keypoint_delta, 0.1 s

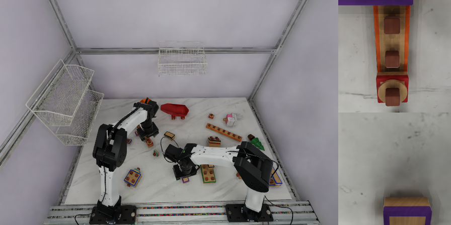R 78 855 299, -1 100 0, 96 1 28, 56. L -111 801 489, 0 100 0, 86 0 51, 55. Camera 878, 0 76 65, 100 0 0

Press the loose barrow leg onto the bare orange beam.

R505509500507501499499500495 L500500500504500502496500497
